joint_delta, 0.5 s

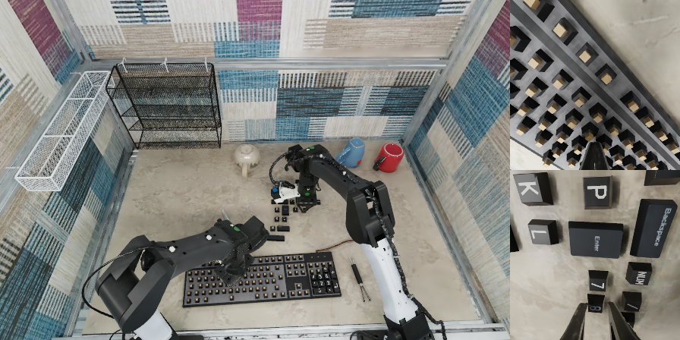R joints 24 142 125 -77 -2 -62, 420 -110 21, -9 0 -100, 99 -6 -9, 21. L joints -45 94 54 -51 0 -93, 182 120 29, -3 1 -100, 74 -68 -3, 0. Camera -117 55 899, 63 0 -78, -2 -100 -2

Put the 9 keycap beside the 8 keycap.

R517345342474491502505 L498517480551499502500
